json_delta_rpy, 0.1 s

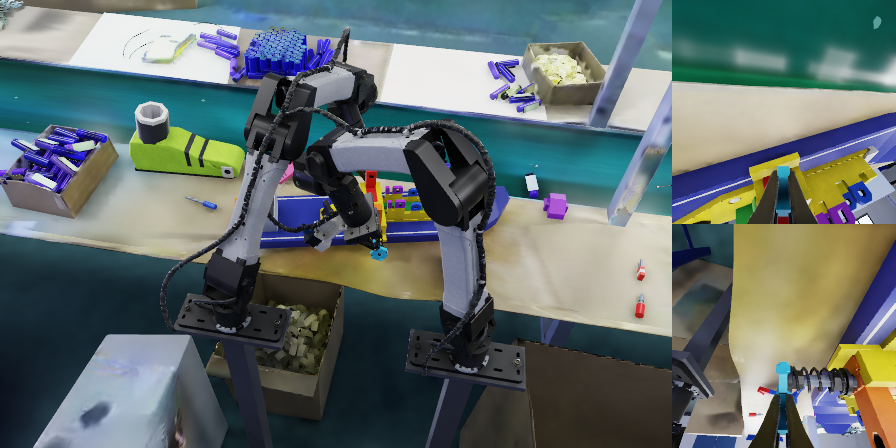R 173 -23 78, 7 -38 -92, 97 24 -3, 6. L 384 19 50, -19 -37 -91, 23 -92 32, 9. Camera -579 -89 970, 66 12 -74, 19 -98 0

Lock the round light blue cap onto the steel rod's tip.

{"right": {"grip": 0.00}, "left": {"grip": 0.00}}
